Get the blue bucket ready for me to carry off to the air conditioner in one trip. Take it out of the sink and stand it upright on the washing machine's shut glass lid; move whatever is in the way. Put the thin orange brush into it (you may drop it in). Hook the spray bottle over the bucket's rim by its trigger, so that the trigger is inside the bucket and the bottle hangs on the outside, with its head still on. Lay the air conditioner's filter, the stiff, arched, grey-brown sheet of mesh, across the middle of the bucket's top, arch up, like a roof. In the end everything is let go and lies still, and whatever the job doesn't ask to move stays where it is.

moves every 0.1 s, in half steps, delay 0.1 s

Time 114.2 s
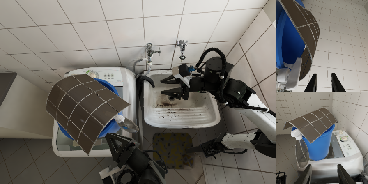C563 R508619316402517505505501600045 L461610269419496559490403479025

hold
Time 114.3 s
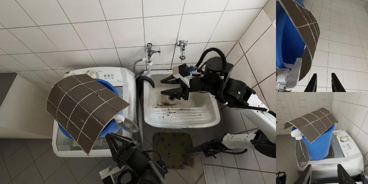C563 R508619316402517505505501600045 L461610269419496559490403479025

done
